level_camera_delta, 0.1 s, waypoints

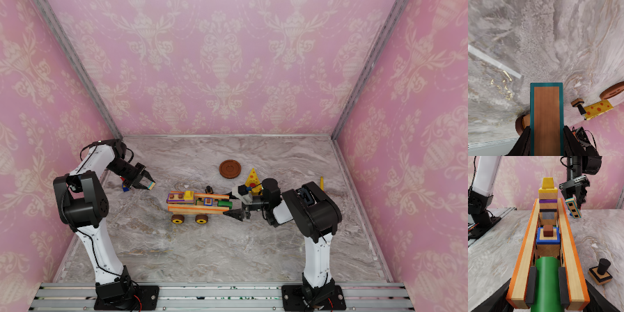R -38 780 408, -99 11 0, 0 0 100, 67. L -357 784 503, 53 85 -1, 50 -31 81, 31. Camera 872, -1 77 64, 100 1 0

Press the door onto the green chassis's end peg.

R500499499500499500494 L525483459481483478490
